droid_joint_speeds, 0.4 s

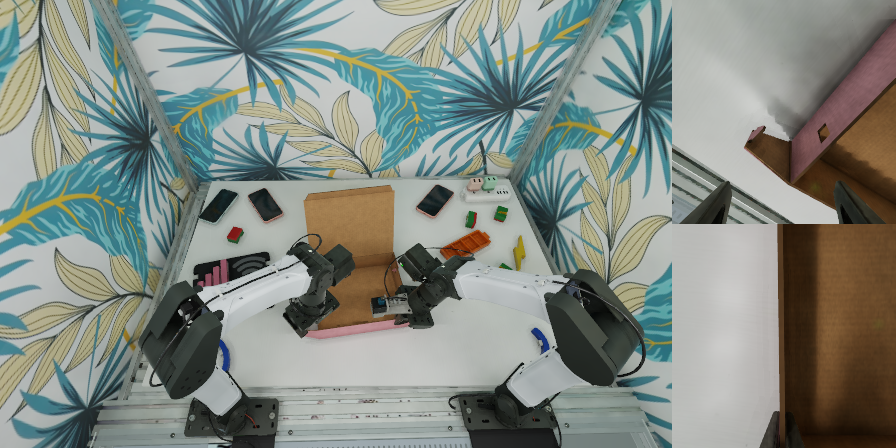R joints 37 89 49 -37 -19 -58, 200 -86 48, -6 40 -92, 99 12 -1, 2. L joints -46 90 64 -67 -3 -87, 186 130 94, -1 8 -100, 66 -75 -6, 68. Camera -128 65 859, 62 0 -78, -2 -100 -2

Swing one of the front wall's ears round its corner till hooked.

[0.00, 0.00, 0.00, 0.00, 0.00, 0.00, 1.00, -0.01, 0.01, -0.11, 0.11, 0.03, -0.06, 0.24]
